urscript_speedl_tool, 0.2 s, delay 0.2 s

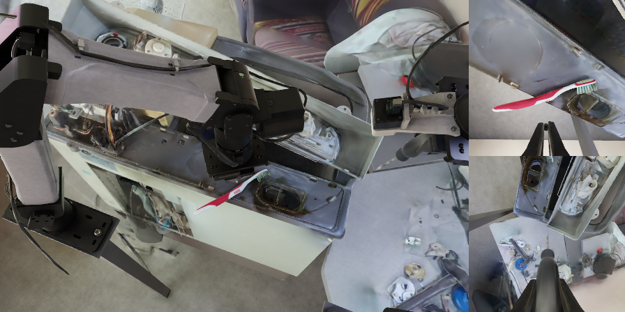R 263 441 244, -13 97 19, 5 -18 98, 23. L 4 629 277, 3 100 -3, 97 -2 22, 7. Camera 705, 0 89 45, 100 0 0

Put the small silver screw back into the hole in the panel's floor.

speedl(in_tool([0.000, 0.000, 0.000, 0.00, 0.00, 0.00]), a=5) # right
rq_move(255) # right
speedl(in_tool([0.049, 0.017, -0.033, 0.04, -0.19, 0.49]), a=5) # left
rq_move(248) # left
